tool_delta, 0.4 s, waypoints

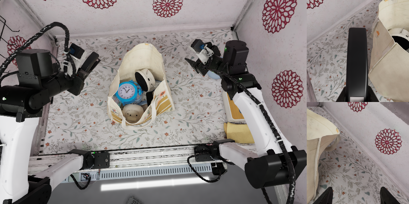R 151 553 402, -57 40 71, 61 -37 70, 62. L -260 509 290, 20 71 67, 85 21 -48, 25. Camera 845, -1 94 33, 100 1 0

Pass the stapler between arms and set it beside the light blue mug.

R556479498528503481499 L575535522473523539475
